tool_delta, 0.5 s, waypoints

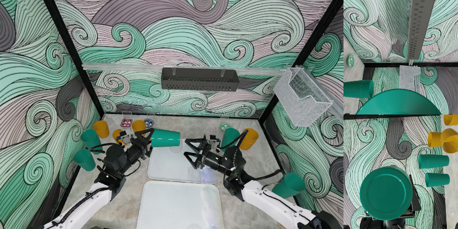R 70 585 365, -86 2 51, 2 100 -2, 93. L -79 567 412, 62 -1 79, 1 -100 -2, 81. Camera 852, 1 72 69, 100 -1 0

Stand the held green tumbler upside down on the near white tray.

R500500500500500500500 L493484503503501496460
